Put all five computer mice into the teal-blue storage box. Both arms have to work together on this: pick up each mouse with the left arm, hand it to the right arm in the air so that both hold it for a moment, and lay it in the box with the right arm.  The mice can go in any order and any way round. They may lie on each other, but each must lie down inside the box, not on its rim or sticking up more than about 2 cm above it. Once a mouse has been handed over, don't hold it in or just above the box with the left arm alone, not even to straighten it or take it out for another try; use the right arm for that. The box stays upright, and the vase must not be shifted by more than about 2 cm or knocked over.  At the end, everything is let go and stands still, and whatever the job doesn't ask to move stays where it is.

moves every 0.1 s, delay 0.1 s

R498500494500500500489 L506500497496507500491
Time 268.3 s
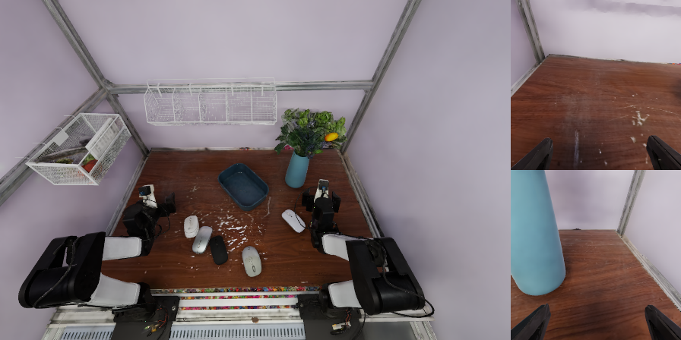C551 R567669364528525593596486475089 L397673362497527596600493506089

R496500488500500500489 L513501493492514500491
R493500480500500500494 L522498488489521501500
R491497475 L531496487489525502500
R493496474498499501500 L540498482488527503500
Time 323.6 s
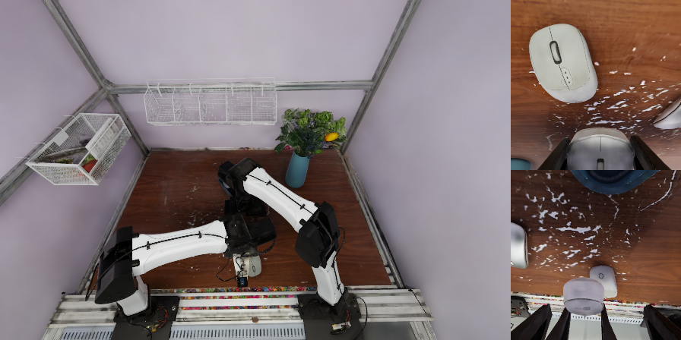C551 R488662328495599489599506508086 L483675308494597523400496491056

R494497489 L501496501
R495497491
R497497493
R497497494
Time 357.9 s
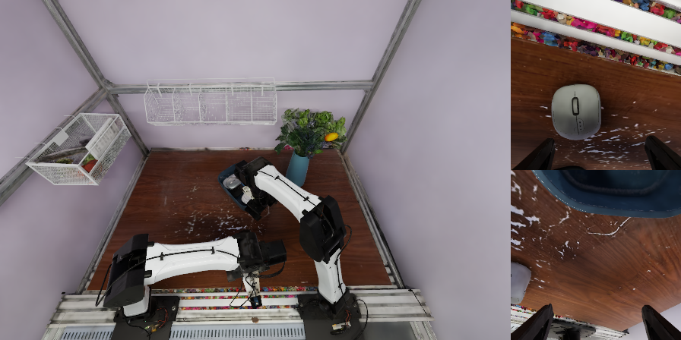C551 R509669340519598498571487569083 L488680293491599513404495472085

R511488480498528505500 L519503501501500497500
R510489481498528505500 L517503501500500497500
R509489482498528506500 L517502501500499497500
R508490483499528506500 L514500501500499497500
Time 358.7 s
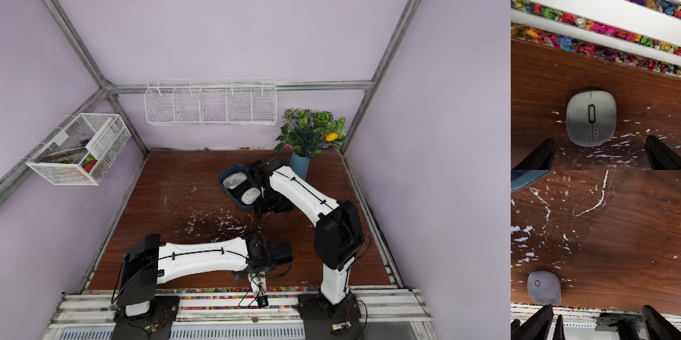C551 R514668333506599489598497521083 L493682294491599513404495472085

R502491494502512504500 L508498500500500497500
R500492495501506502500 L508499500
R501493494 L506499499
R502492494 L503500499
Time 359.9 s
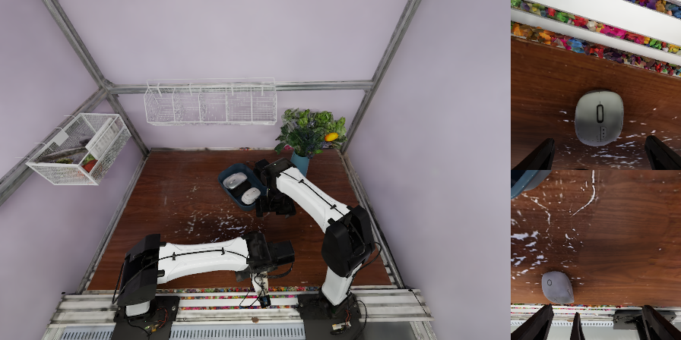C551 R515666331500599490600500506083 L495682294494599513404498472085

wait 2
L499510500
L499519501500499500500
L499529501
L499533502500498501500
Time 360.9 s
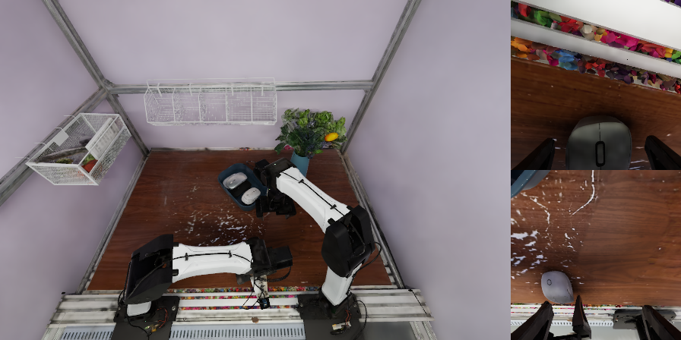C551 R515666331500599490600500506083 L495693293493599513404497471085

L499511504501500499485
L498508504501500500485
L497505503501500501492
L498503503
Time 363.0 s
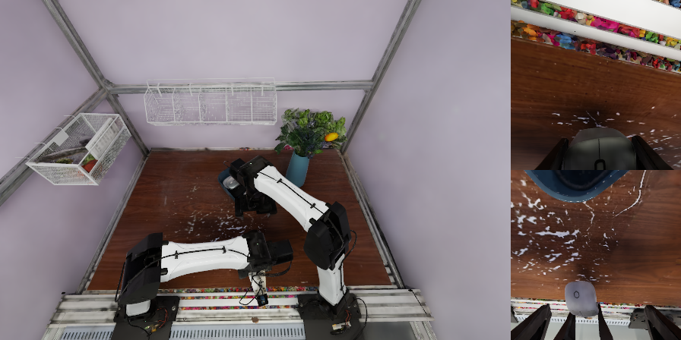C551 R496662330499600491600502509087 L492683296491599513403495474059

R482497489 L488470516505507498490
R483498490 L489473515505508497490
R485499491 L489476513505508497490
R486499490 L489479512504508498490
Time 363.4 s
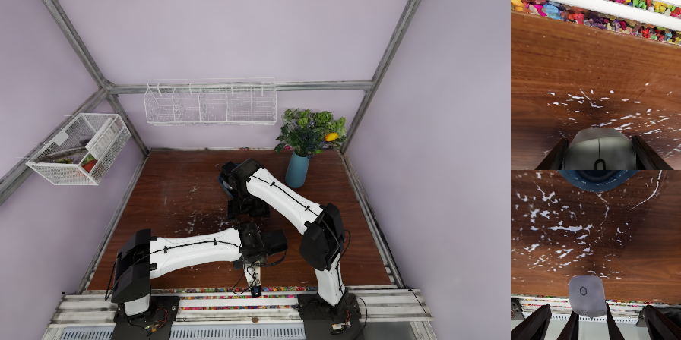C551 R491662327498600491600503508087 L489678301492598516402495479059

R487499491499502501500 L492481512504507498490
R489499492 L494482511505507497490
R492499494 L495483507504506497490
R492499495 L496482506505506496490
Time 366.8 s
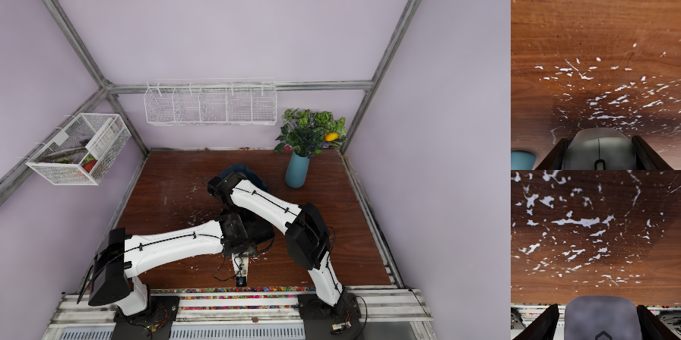C551 R483673322502599487600499508067 L483672308496597524400498492059

R501498500501499500475
R501498500500499501475 L502501500
R500498499500499501475 L502501500
R500498500 L502501500
R500498500
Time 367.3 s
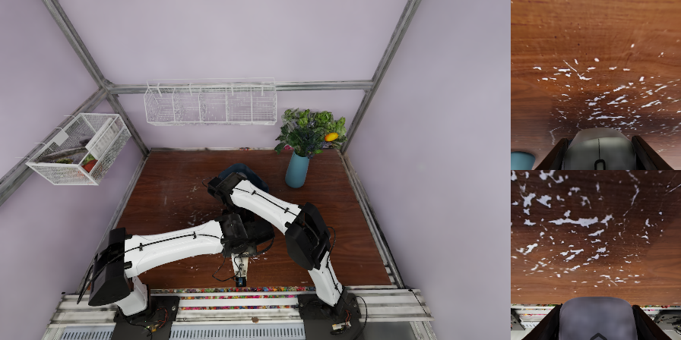C551 R483673322502599486600499508061 L483673308496597524400498492059

R500498500
R500497500
R500497500 L501501500500500500519
R500497500 L501500501500500500519
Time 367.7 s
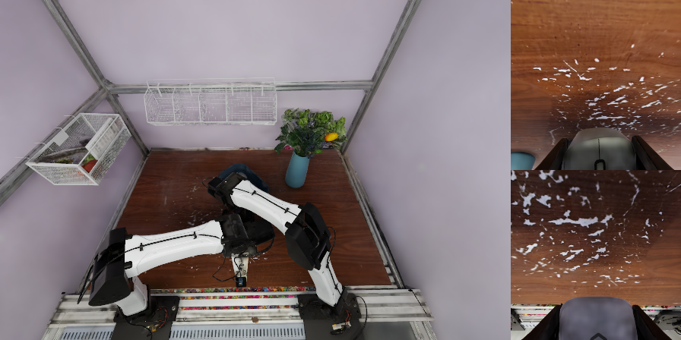C551 R483673322502599486600499508061 L483673308496597524400498492060

R500497500 L500501500500500500516
R501498500 L499502500
L497503499
L497503499
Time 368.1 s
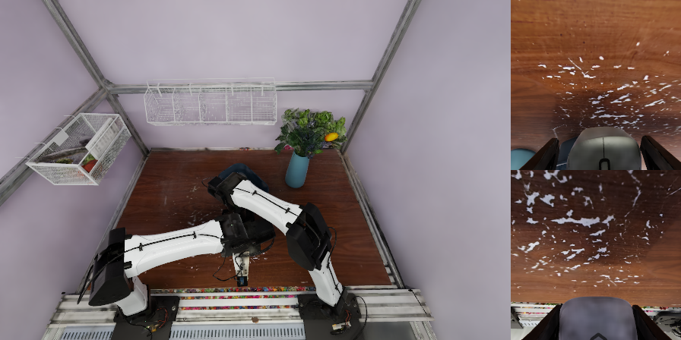C551 R483673322501599487600500510061 L484672308498597525400500492077

R499500512503502503490 L497495493
R498500523506502507490 L498488487
R497498535508495507490 L496482483
R498495543508488505490 L495477482
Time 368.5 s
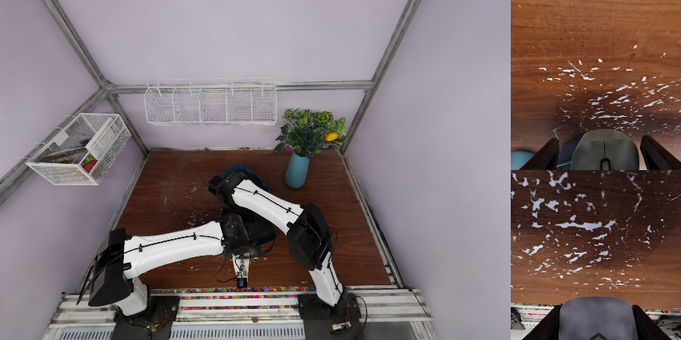C551 R483673324499599489599503510061 L484671306497597524400499493077

R497491545508481503490 L486479486
R496493544509476500490 L479480490
R502499536507474495490 L475482494
R505502531507473493490 L472486494
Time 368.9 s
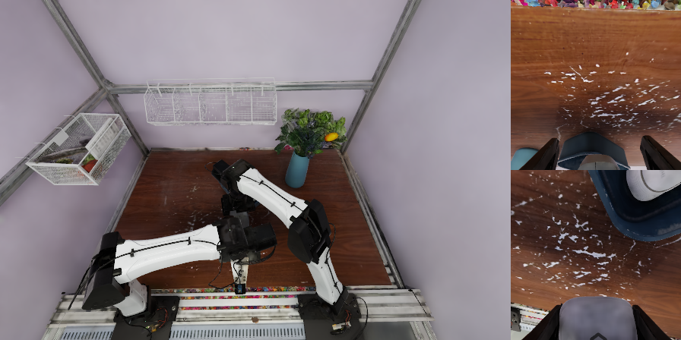C551 R481667336491600498597509523061 L484667303497597524400498494077

R506502530507472492490 L472492495
R506503531508472492490 L475495496
R506506532508473491490 L477495498
R506509531508473490490 L478495500
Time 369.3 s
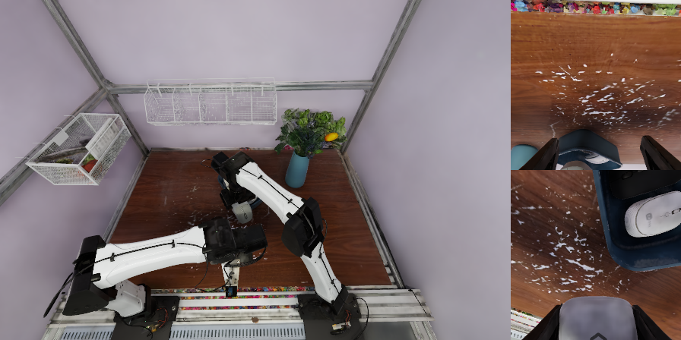C551 R481664346493600506586503551061 L477665301497597524400499493077

R505512530508474489490 L479495500
R504513529509474489490 L480495499
R504514528508474489490 L482496499
R503514529508474489490 L482496498
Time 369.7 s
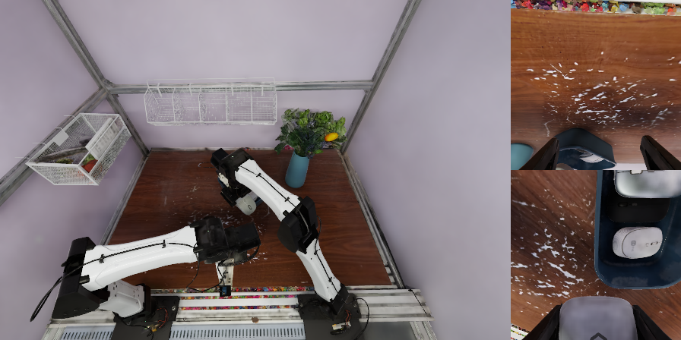C551 R481664352497599512573493569061 L474664301497597524400499493077

R501514530507474489490 L485496499
R501514530507474488490 L488497499
R501514528506474488490 L491497499
R502515525506474488490 L491498499
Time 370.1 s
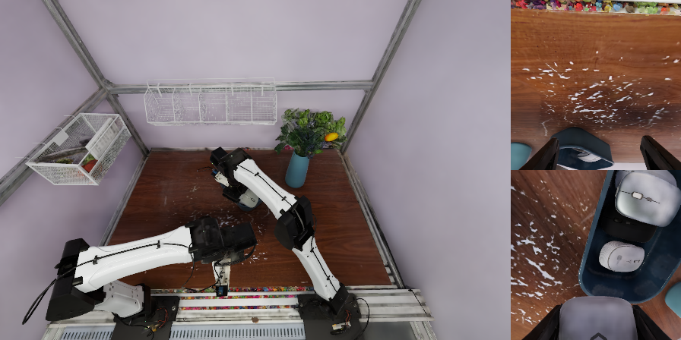C551 R482665359502598519549482586061 L471664301497597524400499493077

R502515524505474488490 L491498499
R502515524505474488490 L491498499
R501517524504474488490 L493497499
R500517524504473488490 L495498499
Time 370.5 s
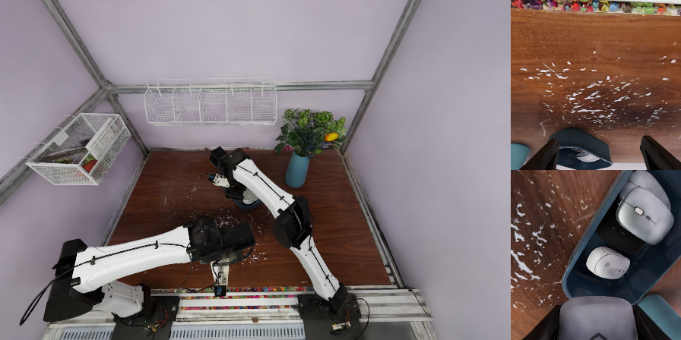C551 R482666363506597523523476594061 L470663301497597524400499493077

R499515523503473489490 L498499499
R499514522503473490490
R499513522503473491490
R499514521502473491490
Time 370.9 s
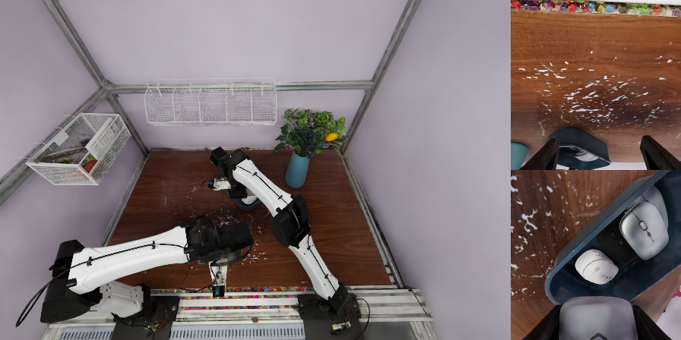C551 R482668366507596526498474597061 L469663301497597524400499492077

R500516519501473491490
R500517517500473490490
R500519516500473491490
R500519515499473492490
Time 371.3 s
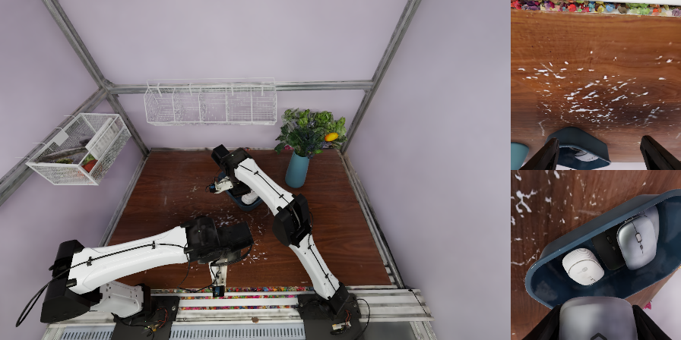C551 R482668370505595529468474591061 L469663301497597524400498492077

R499520514498472493490
R498515514498472495490
R497514511499480497490
R497514508499487498490
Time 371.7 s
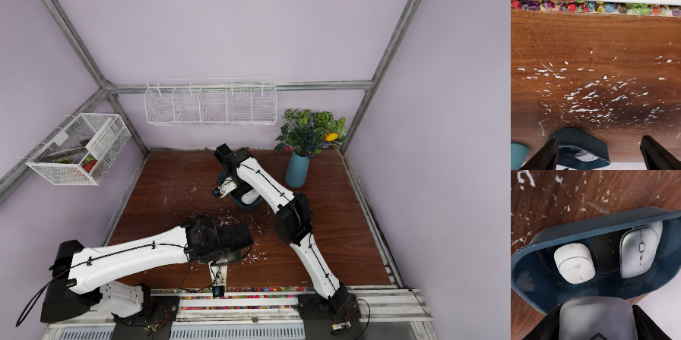C551 R483669372504595530447477581061 L469663301497597524400498492077

R497513505499493499490
R496508505500497500490
R497508505
R497508505
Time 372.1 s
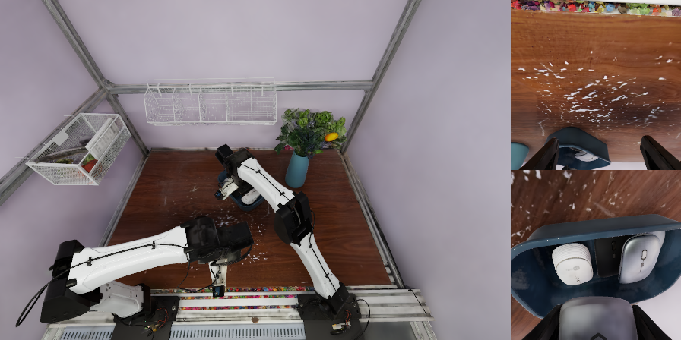C551 R482671373503596529438479575061 L469663301497597524400498492077

R497508504
R498508504
R499508503
R500506502
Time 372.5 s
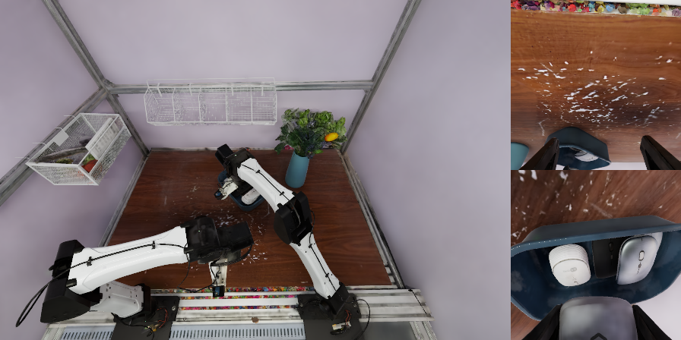C551 R482672374502596529437479575061 L469663301497597524400498492077

R500501502
R500497501
R499496501
R499497501
R500497500
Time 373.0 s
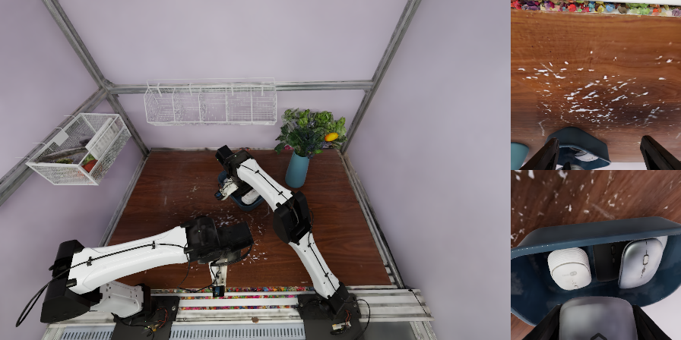C551 R482673374503596529438479575061 L469663301497597524400498492077

hold
R501501499
R501501498
R501501498
R501501499
R501501499
R501501499
hold
R500509500498500499490
R499517500497500498490
R497525502496500498490
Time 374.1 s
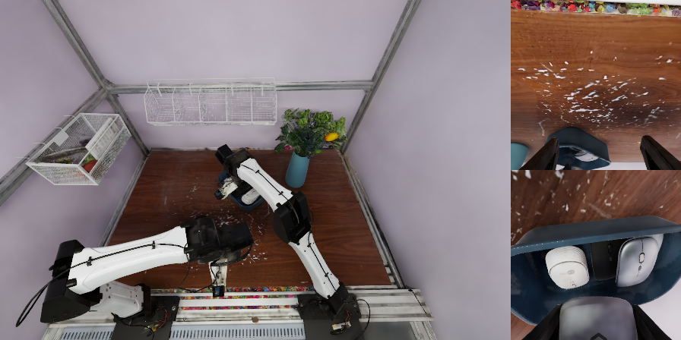C551 R481673374502596529438479575061 L469663301497597524400499492077

R496530503496500498490
R496526503
R496521504499501500490
R497515504499501500490
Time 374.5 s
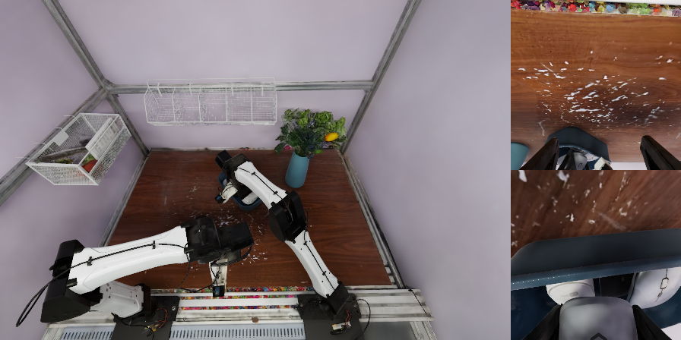C551 R481682374506597524437485576061 L469663301497597524400499492077

R497515503
R497513502
R498507502
R498502503500501500514
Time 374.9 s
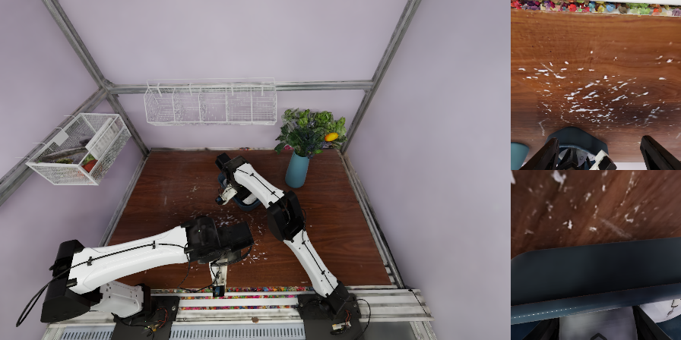C551 R481686375507597523437486576061 L469663301497597524400499492077

R498502502500501500508
R498502502500501500507
R501504499
R501504498
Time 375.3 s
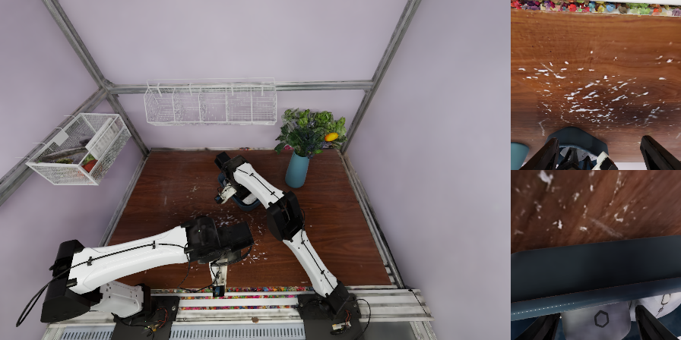C551 R480686376506597525437484576070 L469663301497597524400499492077

R501504499
R501503499
R501495499501500501500
R501487498
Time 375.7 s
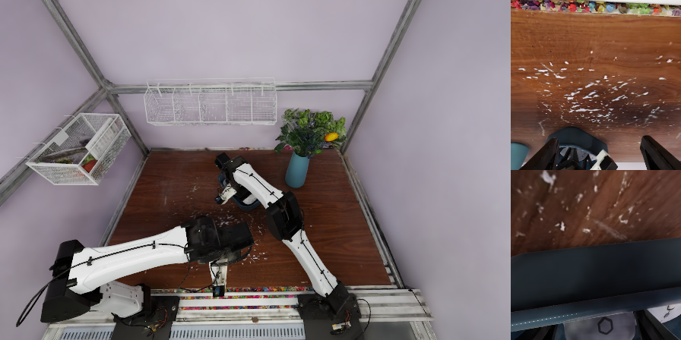C551 R480687376507597523437486576070 L469663301497597524400499492077

R502478497503500502500
R503468496504500503500
R504460495505500503500
R503453496506500504500
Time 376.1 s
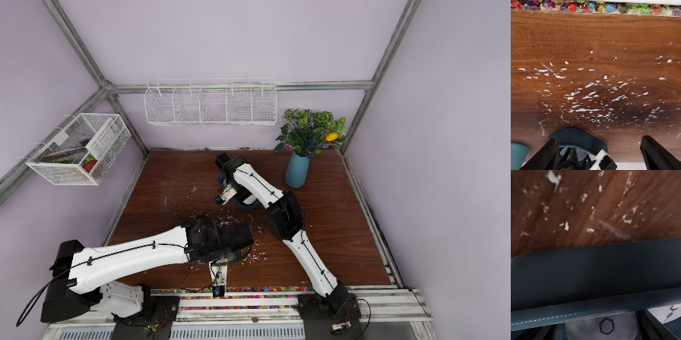C551 R480687375507597523437486577070 L469663301497597524400499492077

R503455496506500504500
R504460496505500504500
R502468497504500503500
R502475498504500502500
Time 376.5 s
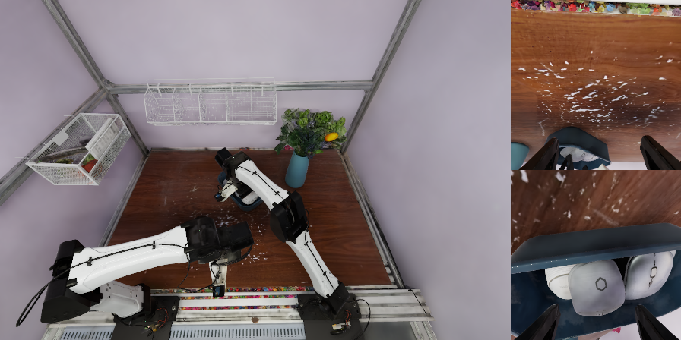C551 R481678374504596526438482576070 L469663301497597524400499492077

R502480498503500502500
R501480499503500502500
R501481499503500502500
R501480500504500502500
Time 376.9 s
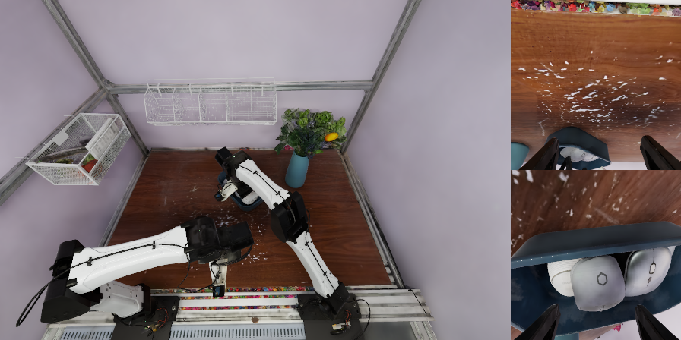C551 R481677374504596526438482576070 L469663301497597524400499492077

R500481500504500503500
R500485500503500502500
R500495500
R499505500
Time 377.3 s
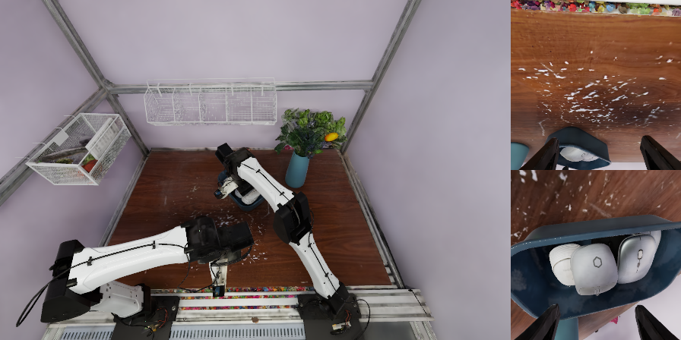C551 R482670374502596529438478575070 L469663301497597524400499492077

R499509500
R500509501
R500508501
R500508501
R500508500
R499507501
R499505501
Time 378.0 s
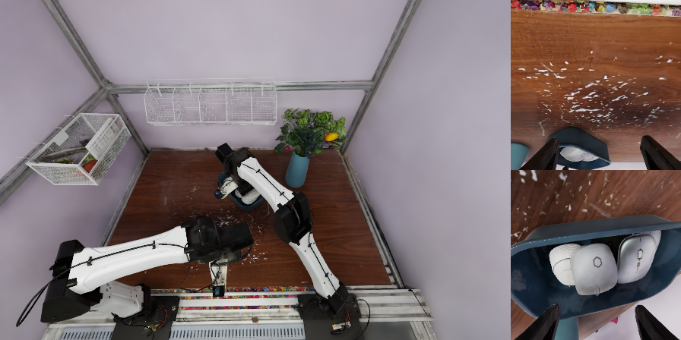C551 R482671374502596529438479576070 L469663301497597524400499492077

R500502501
R499498501
R500497501
R499497501
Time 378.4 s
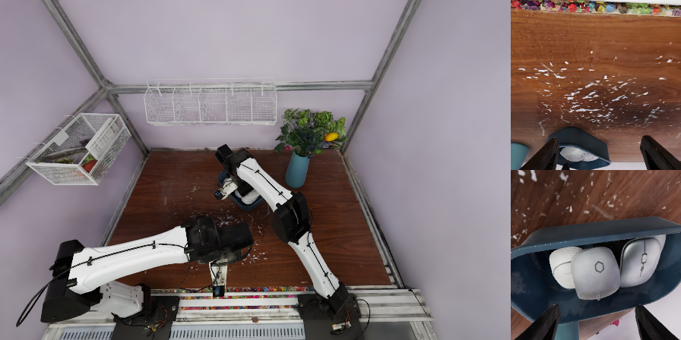C551 R482672374503596528438480576070 L469663301497597524400499492077

R500497500
R500497500
R500497500
R500497500
R500498500
R500498500
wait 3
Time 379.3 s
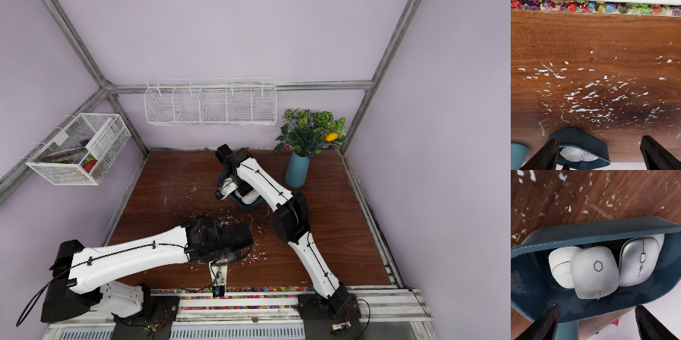C551 R482672374502596528438479576070 L469663301497597524400499492077

hold
hold
hold
hold
